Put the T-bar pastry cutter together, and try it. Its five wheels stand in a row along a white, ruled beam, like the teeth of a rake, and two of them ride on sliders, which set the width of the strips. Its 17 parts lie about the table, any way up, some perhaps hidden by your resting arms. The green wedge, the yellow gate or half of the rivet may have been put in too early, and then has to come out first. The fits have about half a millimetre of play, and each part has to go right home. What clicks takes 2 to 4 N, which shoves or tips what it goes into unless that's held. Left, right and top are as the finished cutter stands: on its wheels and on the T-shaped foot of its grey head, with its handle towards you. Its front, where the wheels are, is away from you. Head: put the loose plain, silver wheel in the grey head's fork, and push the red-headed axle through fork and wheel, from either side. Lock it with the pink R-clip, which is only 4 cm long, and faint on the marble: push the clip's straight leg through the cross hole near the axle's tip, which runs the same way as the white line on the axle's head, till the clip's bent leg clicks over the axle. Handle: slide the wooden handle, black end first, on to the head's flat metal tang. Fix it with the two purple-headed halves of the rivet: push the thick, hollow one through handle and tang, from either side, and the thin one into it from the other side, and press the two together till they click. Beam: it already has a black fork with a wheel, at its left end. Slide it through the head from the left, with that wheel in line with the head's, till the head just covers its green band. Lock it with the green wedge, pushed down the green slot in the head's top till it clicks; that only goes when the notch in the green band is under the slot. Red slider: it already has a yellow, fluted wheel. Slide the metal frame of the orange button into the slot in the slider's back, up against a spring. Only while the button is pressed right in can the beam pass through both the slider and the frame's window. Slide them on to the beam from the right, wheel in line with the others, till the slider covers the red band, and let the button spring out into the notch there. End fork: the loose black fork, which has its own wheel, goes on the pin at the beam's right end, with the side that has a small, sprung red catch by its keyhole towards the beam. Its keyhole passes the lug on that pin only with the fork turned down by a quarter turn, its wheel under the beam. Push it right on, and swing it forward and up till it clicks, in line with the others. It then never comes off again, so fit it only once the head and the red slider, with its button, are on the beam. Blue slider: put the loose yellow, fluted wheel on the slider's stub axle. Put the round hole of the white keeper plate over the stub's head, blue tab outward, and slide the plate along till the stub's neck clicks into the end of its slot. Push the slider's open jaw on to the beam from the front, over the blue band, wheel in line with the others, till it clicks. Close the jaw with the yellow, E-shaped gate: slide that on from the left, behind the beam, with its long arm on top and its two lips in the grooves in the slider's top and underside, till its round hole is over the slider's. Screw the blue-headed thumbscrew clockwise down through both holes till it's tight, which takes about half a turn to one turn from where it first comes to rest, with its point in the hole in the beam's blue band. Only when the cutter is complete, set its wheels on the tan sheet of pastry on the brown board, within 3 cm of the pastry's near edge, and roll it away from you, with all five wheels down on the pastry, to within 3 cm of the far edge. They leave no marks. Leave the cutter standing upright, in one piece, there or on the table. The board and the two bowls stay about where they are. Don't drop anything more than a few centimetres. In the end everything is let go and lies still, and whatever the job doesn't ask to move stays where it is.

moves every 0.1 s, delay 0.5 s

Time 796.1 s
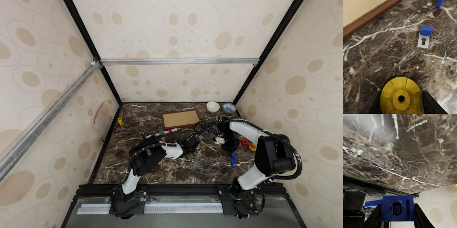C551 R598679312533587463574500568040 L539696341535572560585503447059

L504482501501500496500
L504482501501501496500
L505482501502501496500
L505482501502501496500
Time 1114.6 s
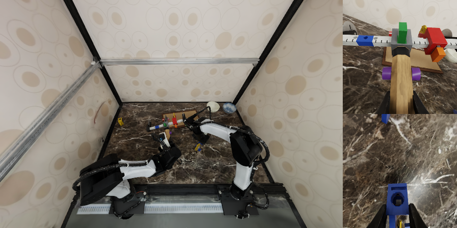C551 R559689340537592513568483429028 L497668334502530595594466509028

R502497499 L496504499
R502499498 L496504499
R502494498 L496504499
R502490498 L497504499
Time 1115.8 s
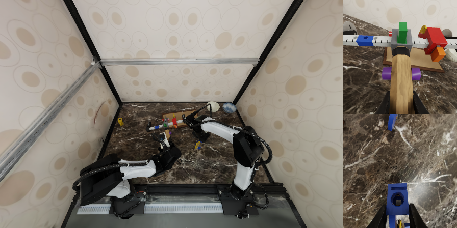C551 R558683341535592515568486429028 L497668334501531595594468509028

R503503495
R503503496
R503503496
R503503496
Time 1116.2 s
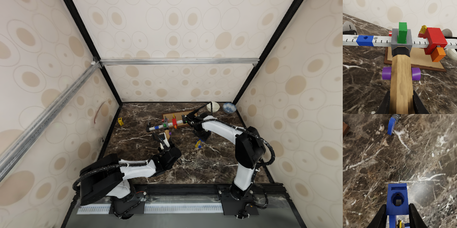C551 R558680341535592515568485429028 L496669334501532595595469510028

R503503496
R503503496
R503503496
R503503495
R503503496
R502502496
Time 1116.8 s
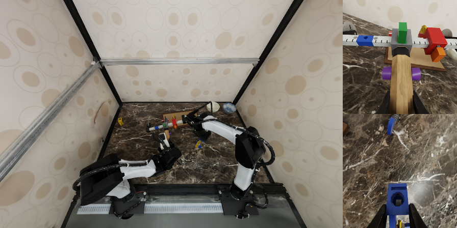C551 R558680341536592515568485429028 L496669334501532595595469510028

R501501498
R501501498
R501501498
R501501498
R501501498
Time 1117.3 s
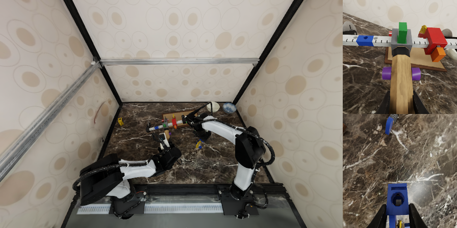C551 R559680341536592514568484429028 L496669334501532595594469510028

R501501498
R501501498
hold
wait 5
R499493499498497502490 L488499503501502500490
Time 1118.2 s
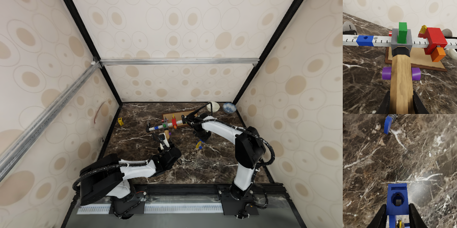C551 R559680340537592513568483429028 L496669334500532595595469510028

R499487498497495505490 L476498505501505500490
R497481497495489510490 L466496508501511501490
R495477497494484514490 L468492511501517500490
R494478497494481517490 L480489510502523499490
R494482497494479517490 L493488508502528499490
R492488496494477517490 L504488506502531499490
R490491496495476517490 L510487505503533499490
R488492499497475518490 L513487503504534499490
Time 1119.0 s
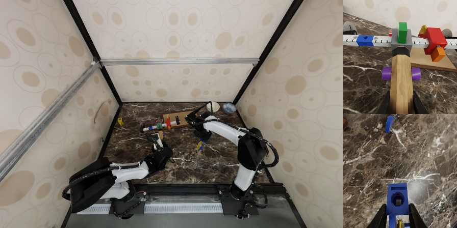C551 R559676339531594514575485435028 L480671335498534594596474511028

R487491501500475519490 L514488501504534499490
R486491503502475519490 L516487500504535499490
R485491503504474519490 L518485499505536499490
R483491505506474519490 L520481499506537498490
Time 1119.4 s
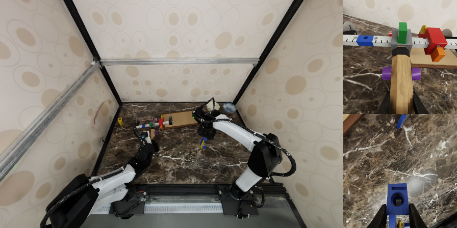C551 R560670337516598513587493451028 L469672337509536593597475500028

R483491506507474519490 L521477499508538498490
R482491507509474519490 L522473500509541497490
R482490508510474519490 L523469502511543497490
R481490508512474519490 L524466502512545497490
